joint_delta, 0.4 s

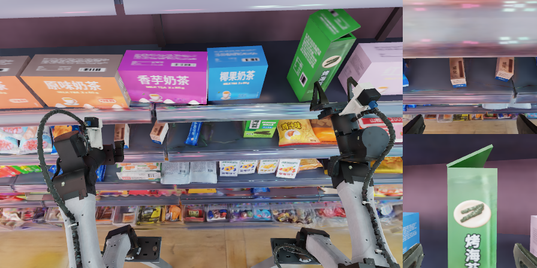R joints -9 58 55 29 -17 8, 346 -312 398, 90 16 41, 17 -98 0, 93. L joints 20 51 65 -49 16 10, 270 358 212, 83 1 -56, 2 -100 1, 93. Camera -123 33 837, 57 2 -82, 1 -100 -2

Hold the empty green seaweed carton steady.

R522599539556518490500
